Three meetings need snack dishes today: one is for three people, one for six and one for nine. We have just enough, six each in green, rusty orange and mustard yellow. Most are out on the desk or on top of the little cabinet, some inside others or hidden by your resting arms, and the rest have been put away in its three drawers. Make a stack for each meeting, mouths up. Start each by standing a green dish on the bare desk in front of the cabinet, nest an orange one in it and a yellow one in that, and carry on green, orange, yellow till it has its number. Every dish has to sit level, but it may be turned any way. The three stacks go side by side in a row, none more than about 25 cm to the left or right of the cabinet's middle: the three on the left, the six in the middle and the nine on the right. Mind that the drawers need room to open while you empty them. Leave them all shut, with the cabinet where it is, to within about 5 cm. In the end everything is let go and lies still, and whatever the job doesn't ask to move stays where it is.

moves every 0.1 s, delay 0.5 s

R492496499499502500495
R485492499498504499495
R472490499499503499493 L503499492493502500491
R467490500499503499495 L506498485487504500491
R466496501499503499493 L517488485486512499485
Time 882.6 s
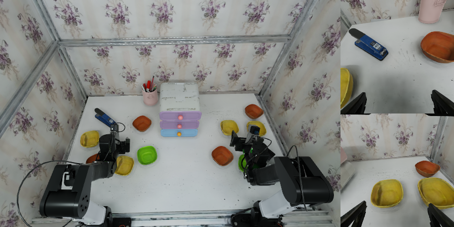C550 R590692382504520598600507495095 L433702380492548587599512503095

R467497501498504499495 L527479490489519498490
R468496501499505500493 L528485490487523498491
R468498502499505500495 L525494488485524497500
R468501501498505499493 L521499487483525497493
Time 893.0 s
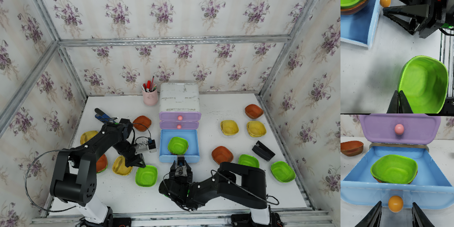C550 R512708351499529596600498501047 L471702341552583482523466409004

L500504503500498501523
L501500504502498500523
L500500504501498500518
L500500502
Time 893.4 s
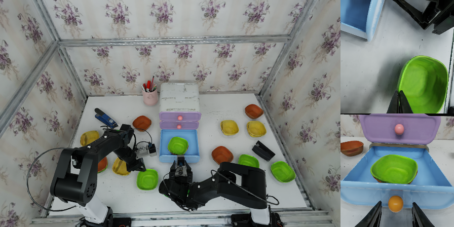C550 R512708351499529596600498501047 L471709339551584482527464410004

L498487503496493502500
L496475504492487503500
R503502491499502497500 L494465506494482503500
R507504482498503493500 L492461507497478502500
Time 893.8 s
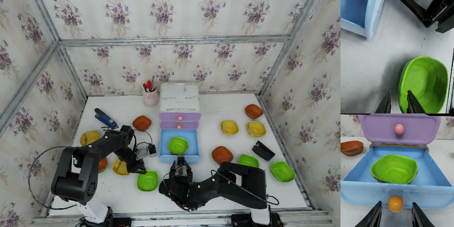C550 R512708351499529596600498501047 L471709339552584483527465410026

R502490480499502495495 L484469503497475502500
R495472481501501499495 L478476502496474501500
R495456491503501502495 L472484503496473501500
R496449499504501502500 L468490501495473501500
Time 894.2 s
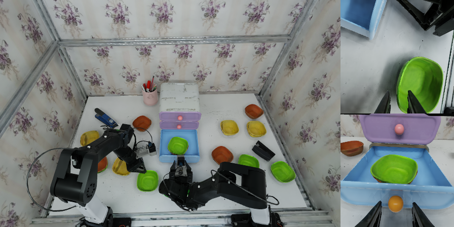C550 R513708351500529596600497501047 L471704340552584485534464413026

R508462504498501499500 L466494499495473501505
R516476506493500495500 L464496498495473501505
R517488507486500498495 L462498499495473501500
R514495508480501502495 L461500500495473501500
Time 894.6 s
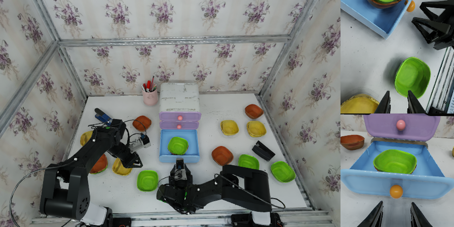C550 R511704345499532595600496502043 L465694342553584499553465423026

R507498506477501507500 L459502500495472501500
R502499505475501511500 L458502500496472501500
R502500503474501512500 L457502501496472501500
R502502503473501512500 L457502502497473501500
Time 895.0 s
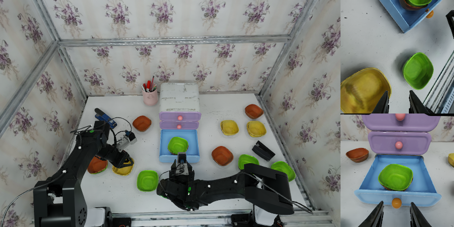C550 R514693347499536593600499501040 L453692342552585512572464441031

R502502502473502513500 L456503502496473501505
R502503502473501513500 L456504502497472501505
R504502504474502513500 L455504503497472502500
R505500507476502513500 L454504503498472502500
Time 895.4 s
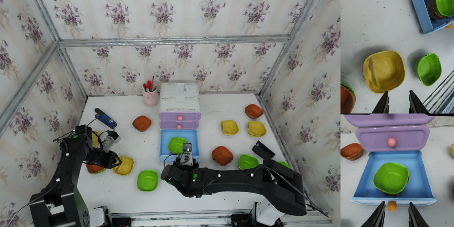C550 R516692351497555583600509498037 L440691342546585524586463466031

R505498509478503513495 L454504503498472502500
R505498509479503513495 L454505503498473501500
R501498504484501510500 L467505504498480501500
R501500504486501509500 L470506505498482501500
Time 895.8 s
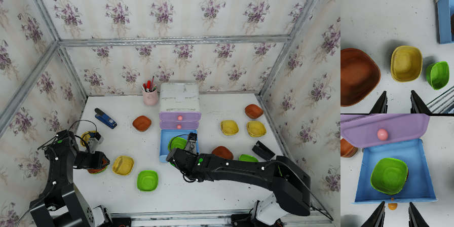C550 R518692354492573567597520490037 L426692341537587533593463493035

R500502504487500508500 L471505505499484501500
R502502508487501507500 L470505504499484501500
R501501508490501506500 L474505504499486501500
R499504505490500504500 L478504504499488501500
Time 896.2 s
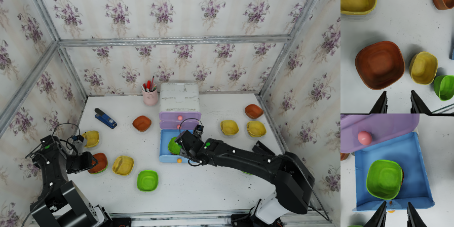C550 R522692359486584553594529479033 L414693340527588540592464517035

R499506503491499503500 L480504504499490501500
R499505504492500503500 L480505504499490501500
R500504505493500502500 L480505504499491501500
R499503505493499502500 L481504504499491501500
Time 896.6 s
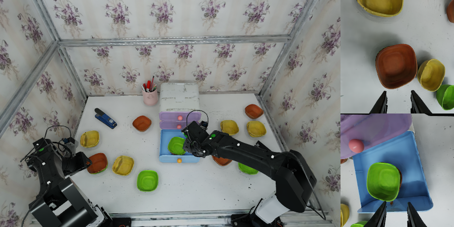C550 R524691362480587545590534473033 L408694340521588542589464530035

R499503505494499502500 L481504504499491501500
R500504505494499502500 L482503504500491501500
R499504502495499501500 L484502504500493501500
R497503502496499500500 L487502504500495501500
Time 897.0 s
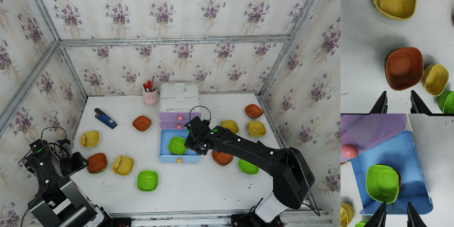C550 R525693363478590539589535470033 L405695340518589543586465536035

R496502501 L489502504500496501500
R496501501 L490501504500497501500
R497501501 L490501504500497501500
R497501501 L490501504500497501500
